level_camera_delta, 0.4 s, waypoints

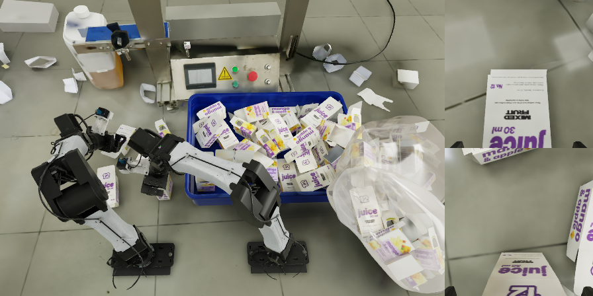R -213 744 300, -39 92 1, 6 2 100, 94. L -398 789 495, 23 71 66, 95 -1 -32, 79. Camera 875, 2 87 49, 100 -2 0

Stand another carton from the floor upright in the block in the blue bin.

R502498500500500501501 L500500500500500500501
